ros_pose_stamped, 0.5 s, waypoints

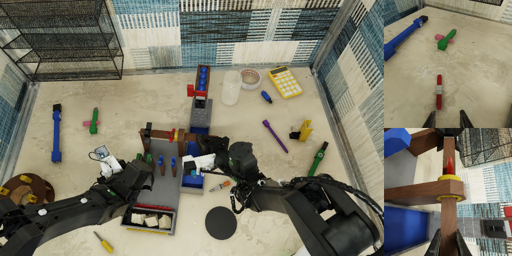R 379 -81 110, 76 59 -26, 37 -7 93, 18. L 335 192 54, 76 38 -53, 46 -89 2, 30. Camera 19 -46 827, 49 -2 -87, -5 -100 -1
right_pose: {position: {x: 0.3792, y: -0.0813, z: 0.1099}, orientation: {x: 0.446, y: 0.658, z: 0.578, w: 0.186}}
right_gripper: {position: 0.0177}
left_pose: {position: {x: 0.3346, y: 0.1921, z: 0.0541}, orientation: {x: -0.849, y: -0.213, z: -0.471, w: 0.106}}
left_gripper: {position: 0.0298}

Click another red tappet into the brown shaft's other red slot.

right_gripper: {position: 0.0000}
left_pose: {position: {x: 0.3323, y: 0.2073, z: 0.0459}, orientation: {x: -0.834, y: -0.230, z: -0.483, w: 0.133}}
left_gripper: {position: 0.0299}
